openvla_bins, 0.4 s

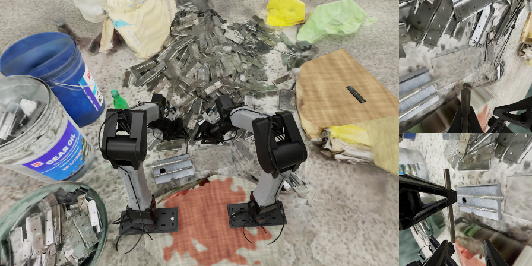R 1 30 864, -68 41 61, 73 32 60, 44. L -61 12 905, 63 36 68, 77 -42 -49, 9. Camera 959, 0 -51 -86

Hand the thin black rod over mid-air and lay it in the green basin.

152 125 130 135 138 126 156 90 145 106 128 114 131 0
